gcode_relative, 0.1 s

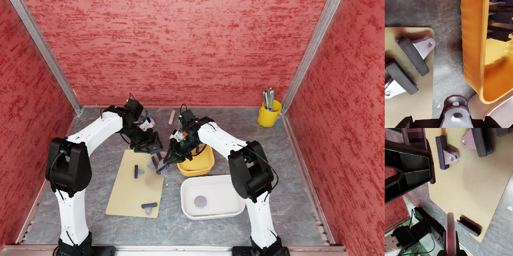R 319 35 134, -24 70 -67, -1 -69 -72, 7. L 387 95 119, -2 -52 -86, 3 -86 52, 58. Camera -128 -62 888, 63 0 -77, 0 -100 0

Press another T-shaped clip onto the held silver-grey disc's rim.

T1 G91 G1 X0.6 Y0.2 Z0.0 A0.0 B0.0 C0.0 S0.0
T2 G91 G1 X-8.3 Y-1.5 Z1.3 A-0.5 B0.9 C0.9 S17.7
